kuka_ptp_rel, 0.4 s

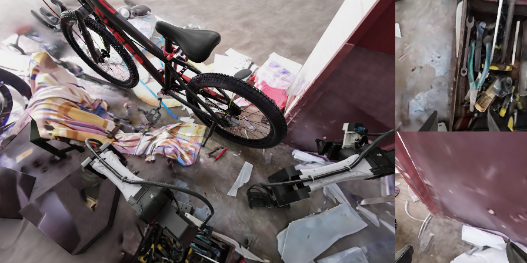R joints -74 66 78 -78 -52 -60, 185 -478 309, 83 -4 -56, -4 -100 1, 92. L joints -123 75 83 -78 -5 -16, -135 74 241, -11 -34 -93, -96 28 1, 49. Camera -156 38 916, 51 3 -86, 6 -100 0

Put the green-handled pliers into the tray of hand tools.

R: GRIP(91.8)
L: PTP_REL {A1 0.13, A2 0.12, A3 0.16, A4 0.02, A5 0.03, A6 0.12}
L: GRIP(49.7)
